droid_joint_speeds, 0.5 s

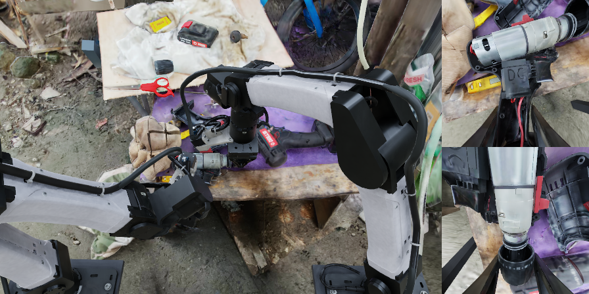R joints 42 121 93 -62 -1 -51, 298 -41 53, 0 2 -100, 100 5 0, 45. L joints -64 87 30 -7 -28 -41, 198 85 23, 60 -15 -78, -28 -96 -2, 43. Camera -117 -5 703, 56 1 -83, 2 -100 0

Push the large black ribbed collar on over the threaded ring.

[0.00, 0.01, -0.05, 0.10, -0.05, 0.00, 1.00, 0.01, 0.00, 0.01, 0.00, 0.01, 0.01, 1.00]
